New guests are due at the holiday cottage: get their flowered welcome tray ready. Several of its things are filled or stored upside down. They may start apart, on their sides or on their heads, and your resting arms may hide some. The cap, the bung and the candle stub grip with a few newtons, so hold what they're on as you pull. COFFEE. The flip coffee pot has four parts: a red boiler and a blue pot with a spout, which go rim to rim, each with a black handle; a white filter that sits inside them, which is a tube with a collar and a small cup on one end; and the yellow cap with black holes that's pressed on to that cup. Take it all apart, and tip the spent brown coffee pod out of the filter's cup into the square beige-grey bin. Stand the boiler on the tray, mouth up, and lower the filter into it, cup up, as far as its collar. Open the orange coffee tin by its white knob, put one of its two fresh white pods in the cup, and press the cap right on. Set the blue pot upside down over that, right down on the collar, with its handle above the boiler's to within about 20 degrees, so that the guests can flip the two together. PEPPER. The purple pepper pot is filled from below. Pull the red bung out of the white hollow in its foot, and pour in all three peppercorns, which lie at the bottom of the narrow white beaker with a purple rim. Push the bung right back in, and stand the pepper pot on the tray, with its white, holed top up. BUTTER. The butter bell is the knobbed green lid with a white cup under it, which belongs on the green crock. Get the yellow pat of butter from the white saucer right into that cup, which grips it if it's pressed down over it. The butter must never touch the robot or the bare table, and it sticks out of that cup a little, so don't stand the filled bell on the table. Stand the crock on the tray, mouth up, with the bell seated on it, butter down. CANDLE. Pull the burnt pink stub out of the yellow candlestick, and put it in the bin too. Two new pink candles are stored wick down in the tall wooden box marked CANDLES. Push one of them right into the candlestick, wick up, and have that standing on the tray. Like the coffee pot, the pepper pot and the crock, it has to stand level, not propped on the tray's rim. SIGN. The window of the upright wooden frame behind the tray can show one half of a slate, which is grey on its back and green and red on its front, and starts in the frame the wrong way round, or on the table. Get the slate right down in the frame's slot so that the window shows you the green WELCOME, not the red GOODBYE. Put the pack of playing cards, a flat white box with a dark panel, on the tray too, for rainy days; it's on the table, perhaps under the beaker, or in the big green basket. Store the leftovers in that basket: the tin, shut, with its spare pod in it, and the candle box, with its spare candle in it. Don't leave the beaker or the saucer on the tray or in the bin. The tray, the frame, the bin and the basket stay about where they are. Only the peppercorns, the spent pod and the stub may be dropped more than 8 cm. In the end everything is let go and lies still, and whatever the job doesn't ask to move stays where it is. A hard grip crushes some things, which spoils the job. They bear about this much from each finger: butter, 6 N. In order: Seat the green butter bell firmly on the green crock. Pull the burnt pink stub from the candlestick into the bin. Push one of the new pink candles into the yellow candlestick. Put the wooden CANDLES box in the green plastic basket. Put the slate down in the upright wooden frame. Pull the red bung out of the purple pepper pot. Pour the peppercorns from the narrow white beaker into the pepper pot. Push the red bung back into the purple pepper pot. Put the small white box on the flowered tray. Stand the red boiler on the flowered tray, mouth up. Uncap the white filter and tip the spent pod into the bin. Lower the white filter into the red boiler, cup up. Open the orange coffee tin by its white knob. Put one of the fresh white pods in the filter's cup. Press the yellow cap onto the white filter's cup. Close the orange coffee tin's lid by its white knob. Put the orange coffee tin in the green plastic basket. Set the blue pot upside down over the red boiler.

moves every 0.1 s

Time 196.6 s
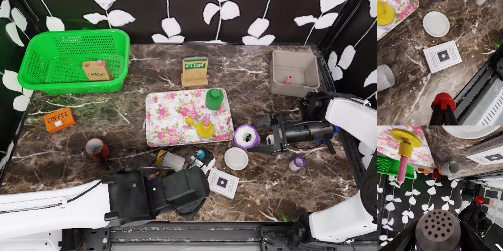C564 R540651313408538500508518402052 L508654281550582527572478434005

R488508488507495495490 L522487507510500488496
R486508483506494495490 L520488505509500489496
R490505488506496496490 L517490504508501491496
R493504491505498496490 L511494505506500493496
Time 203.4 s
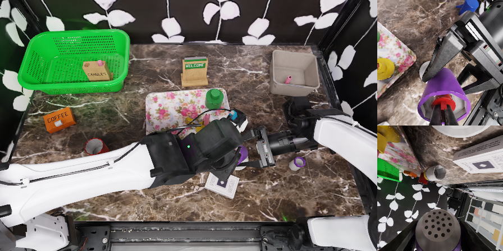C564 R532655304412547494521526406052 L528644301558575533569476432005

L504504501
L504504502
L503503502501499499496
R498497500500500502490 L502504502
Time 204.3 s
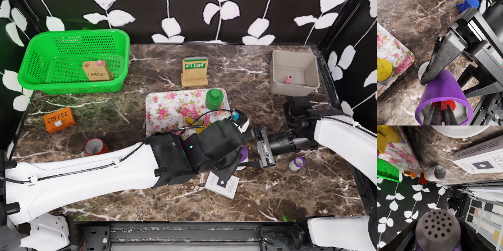C564 R532655304412547494521526406052 L529645301558575532569476432005

R493487498500499507490 L499513501
R493487498499499507490 L499513501
R493487498499499507490 L499513501
R493487498500499507490 L499513501
R493487498500499507490 L499513501
R493487498500499507490 L498512501
R492487498499499508490 L498512501
R492487498499499508490 L498512501
R493487498500499507490 L498512501
R493487498500499507490 L498512501
R493487498499499508490 L498512500
R493487498499499508490 L498512501
R493487498499499507490 L498512501
R493487498500499507490 L498512500
R493487498500499507490 L498512501
R496494499500499504490 L499506501500500501514
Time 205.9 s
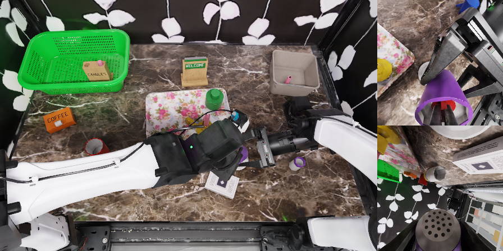C564 R532655304412548494521526406052 L530645301558575532569476432006

R500500501500500500490 L500500501500500500512
R501501501 L500500500500500500509
R502502502
R504505503
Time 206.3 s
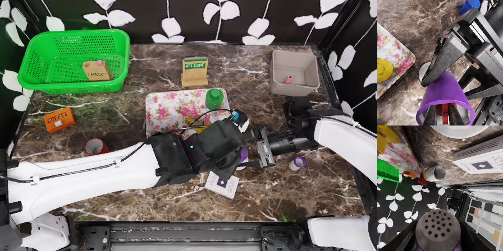C564 R532655304412548494521526406052 L530646301558575533569476432016

R506508504
R507509505
R508510506
R507508505 L497495496
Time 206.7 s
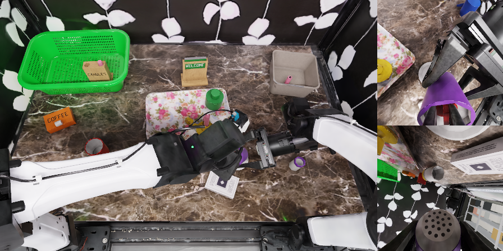C564 R532656303412546492522526406052 L530646301558575533569476432016

R507507506 L495492494
R506506507 L491487491
R505507507 L487483490
R506507507 L485481491
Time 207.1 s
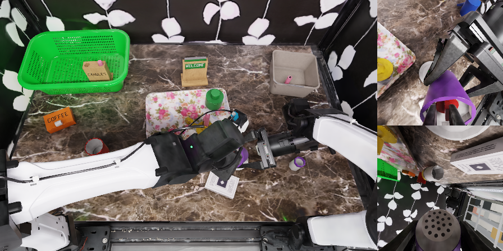C564 R533656303411546492522526406052 L529645301558575533569476432016

R506507507 L485480491
R505506506 L486483491
R503504505 L486486491
R502503504 L486487490
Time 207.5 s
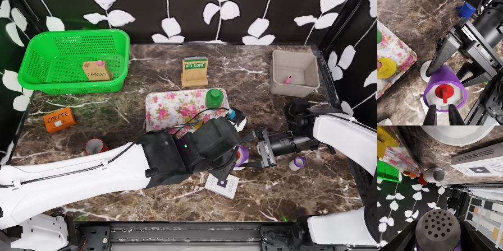C564 R534657304411546493521525406052 L527642300558575533569476432016

R502503503 L487486490
R502503502 L487485491
R501502501 L488488492
L490490493
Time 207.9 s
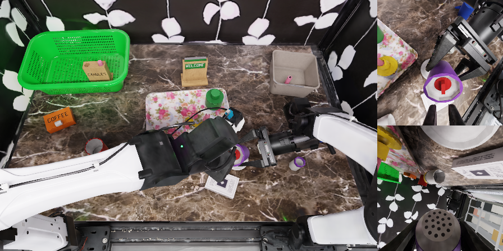C564 R534658305412547493522526406052 L525640299558575532569476432016

L491491494
L492492495
L492491495
L493491495
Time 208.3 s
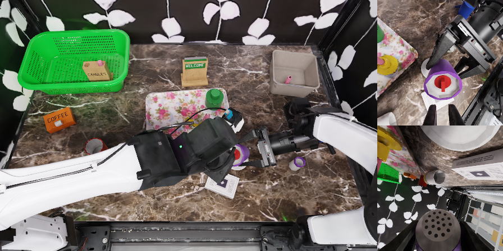C564 R534658305412548493522526406052 L525639299558575532569476432016

L494492496
L496496498
L497501499
L499503500
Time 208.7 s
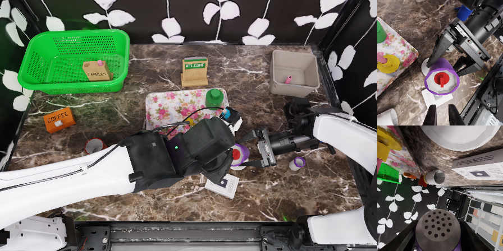C564 R534658305412548493522526406052 L523637298558574533569476432016

L499502500
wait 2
R497497502502500498490 L490498503500497500500
R494494504504499496490 L480494507500494500500
R490487510508499491490 L468488509500490499500
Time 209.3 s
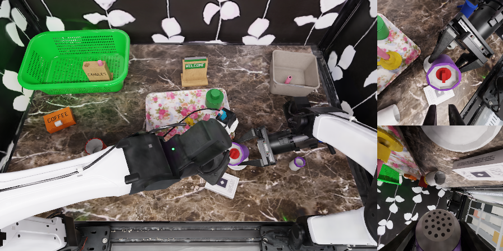C564 R533657306413549493522526406052 L520637297557575534571476434016

R486481514512498488490 L461483511500488499500
R484478518516499484490 L457483513500486499500
R483479521517501482490 L456486513500486501500
R484483522517502480490 L455490511499486502500
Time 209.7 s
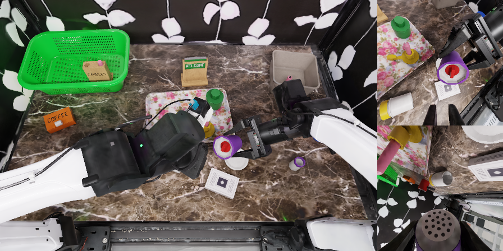C564 R527651310422562497531536412052 L508630300554573542578474443016

R484485525518503479490 L455492511499486502500
R485488527519503479490 L454492510499485502500
R486489529520503479490 L454491510499486502500
R487490530521503479490 L454491510498486502500
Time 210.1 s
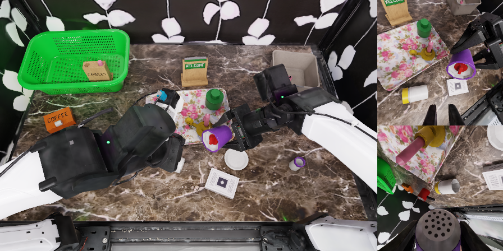C564 R521646315435576507541542419052 L494625303548573549585474454016

R487493531521503479490 L454492510498486503500
R487497532521503478490 L454492509498486503500
R488498533522503478490 L455492508498486503500
R488497534523503478490 L455489509499486502500
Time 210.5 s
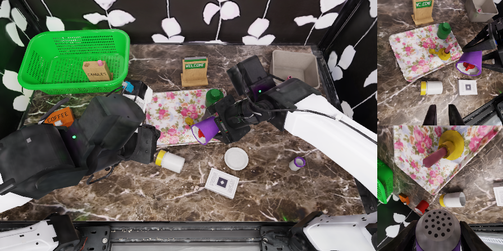C564 R515645321451585519552545428052 L480622306540574554591475467016

R488496534524503479490 L456487509499486502500
R487496535524503479490 L456484509500487501500
R487496536525503479490 L457482509500487501500
R486496536525503479490 L457481508500488501500
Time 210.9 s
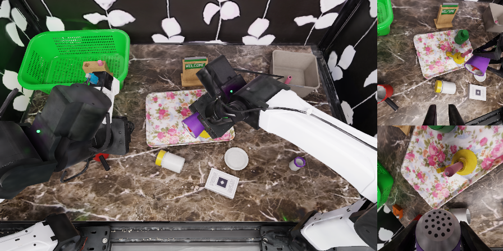C564 R509646327469589532563545436052 L466618309531574560595475482016

R486495536526502479490 L458481508500488501500
R486494536526501479490 L459483507500489501500
R487493537526501479490 L460484506499490501500
R487493536527501479490 L463484505499492500500
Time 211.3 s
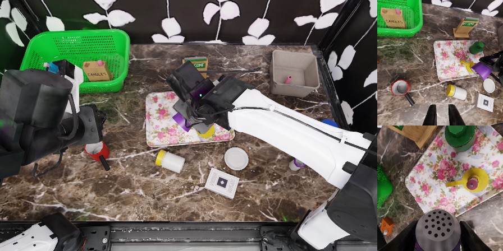C564 R503648334486587547573542445052 L452614312520574564597475498016

R486493536527501479490 L465483505499493500500
R486493534527500479490 L479488502
R485492535527500479490 L493492500
R485491534527501479490 L502496499500504500500
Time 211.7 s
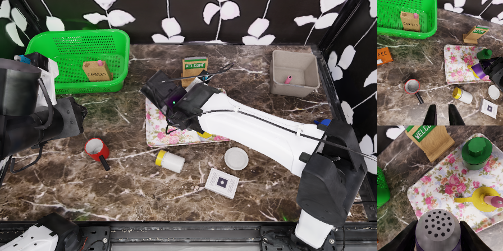C564 R497651341500579562582535455052 L444611313515575565597476505016

R485491534527501479490 L503495500500503500500
R485492533528501479490 L503495501
R485493531527501479490 L503495501
R484493531528501479490 L503495501
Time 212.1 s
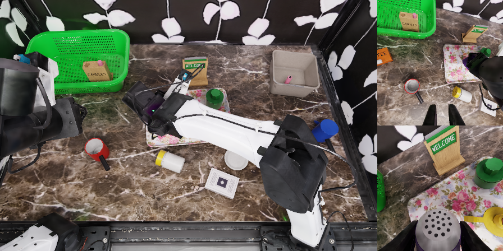C564 R491655349512565575590525464052 L444610312516574565597475504016

R483493530528501479490 L502498501
R483493529528501479490
R483493528528501479490
R482495527528501480490
